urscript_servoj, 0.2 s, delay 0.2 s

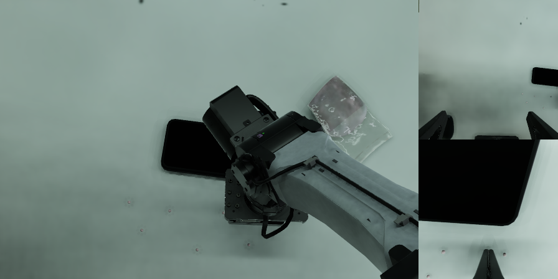R joints 36 98 54 -48 0 36, 217 -71 17, -3 -1 -100, 0 -100 1, 2. L joints 14 77 97 -85 6 12, 270 278 308, 45 0 -89, 1 -100 0, 95. Camera 49 -6 790, 33 1 -94, 4 -100 0
servoj([0.6280, 1.7157, 0.9491, -0.8373, -0.0042, 0.6247]) # right
rq_move(249) # right
servoj([0.2472, 1.3382, 1.6953, -1.4764, 0.1095, 0.2015]) # left
rq_move(0) # left

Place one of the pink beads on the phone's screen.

servoj([0.5856, 1.8706, 1.3150, -1.0317, -0.0031, 0.5834]) # right
rq_move(255) # right
